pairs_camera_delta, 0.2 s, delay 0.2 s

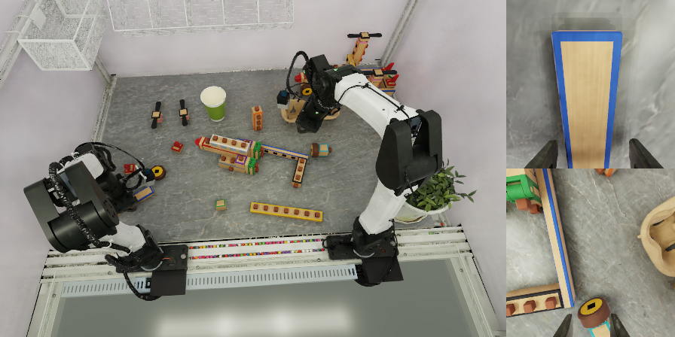R 154 -132 868, -22 32 92, 44 -81 38, 29. L -396 107 886, 3 47 88, 59 70 -39, 54. Camera 844, -2 -47 -88

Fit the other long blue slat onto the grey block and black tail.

R: position x=+0 y=+0 z=+0 grip=+1 | L: position x=+0 y=-2 z=+5 rotation rx=+0.4 ry=+0.3 rz=+0.3 grip=+1
